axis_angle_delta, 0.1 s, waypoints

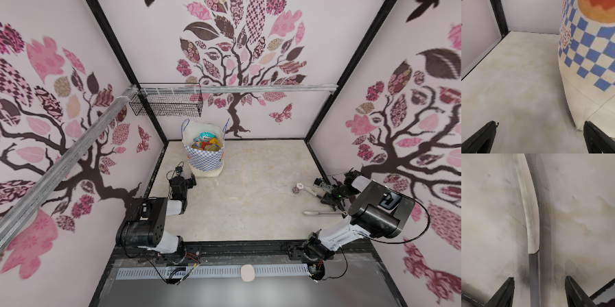R 239 -482 22, 13 11 -99, 68 -74 1, 52. L 379 339 69, 90 19 -39, 21 -98 -2, 94. Camera -55 63 798, 64 -1 -77, -2 -100 0

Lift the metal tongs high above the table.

right position: -0.2 0.6 -0.5; rotation: 0.69 0.70 -0.16 1.3; gripper: 5.1
